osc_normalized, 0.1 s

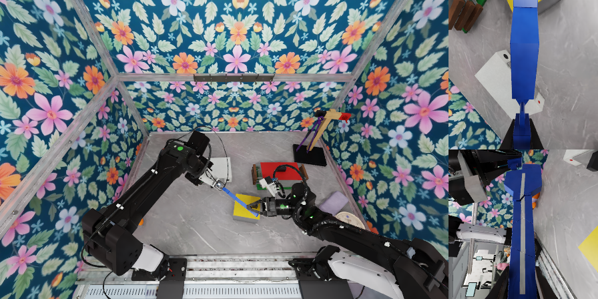R 180 -36 186, 7 98 -17, 29 -19 -94, 25. L 303 136 205, 24 -24 -94, -74 58 -34, 13. Camera -44 63 804, 63 0 -77, 0 -100 0

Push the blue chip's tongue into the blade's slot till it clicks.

[0.000, 0.000, 0.000, 0.000, 0.000, 0.000, 1.00, -0.005, -0.006, 0.000, 0.000, 0.000, 0.000, 0.83]
